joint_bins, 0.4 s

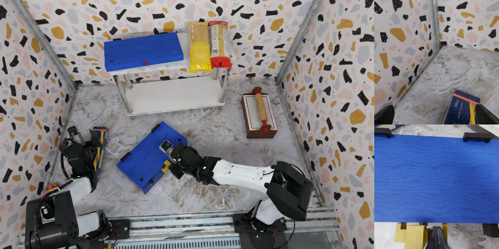R joints 58 88 50 -7 8 6, 238 32 104, 50 52 -70, 74 -67 3, 0. L joints 11 74 17 45 -13 2, 349 412 143, 89 41 -21, 40 -91 -7, 95. Camera -121 -12 949, 53 -3 -85, -5 -100 0

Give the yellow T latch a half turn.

128 127 127 128 128 128 0 128 128 128 128 128 128 255
